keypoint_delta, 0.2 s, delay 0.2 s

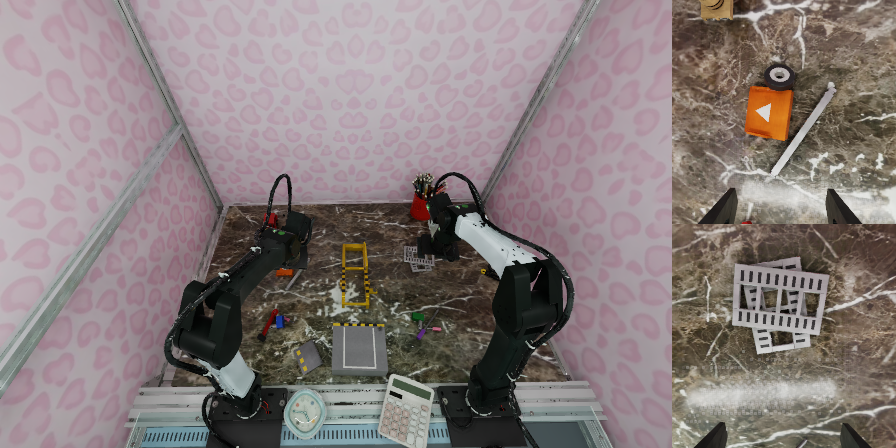R 296 751 503, 1 99 17, 100 0 -8, 73. L -158 748 489, -15 91 40, 99 12 9, 56. Camera 876, -1 76 65, 100 2 0

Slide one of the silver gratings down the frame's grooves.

R484536553505501498495502487 L499549542464490524477479510
